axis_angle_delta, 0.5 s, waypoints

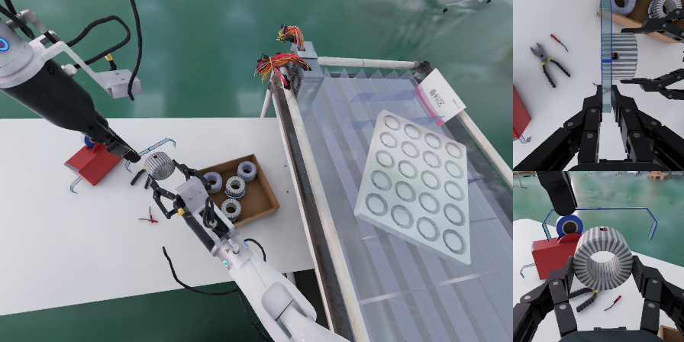R 426 124 195, 78 61 -13, 61 -79 -1, 62. L 432 179 251, 3 -27 -96, -78 -61 15, 10. Camera 147 -4 717, 46 -18 -87, -9 -98 15

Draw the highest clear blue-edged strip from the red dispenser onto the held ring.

right rotation: -0.55 0.77 -0.32 0.1; gripper: 4.5
left position: -0.6 -0.7 0.0; rotation: 0.69 -0.60 0.41 0.4; gripper: 0.5
